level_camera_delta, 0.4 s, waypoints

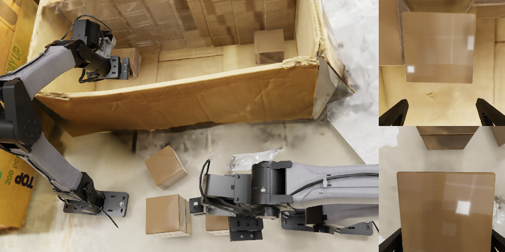R -83 747 115, -33 94 -1, -4 -1 100, 91. L -444 776 566, 3 95 32, 100 0 -9, 92. Camera 853, -23 88 41, 97 25 0

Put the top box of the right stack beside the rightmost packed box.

R500500500500500500473 L499522503501501500451
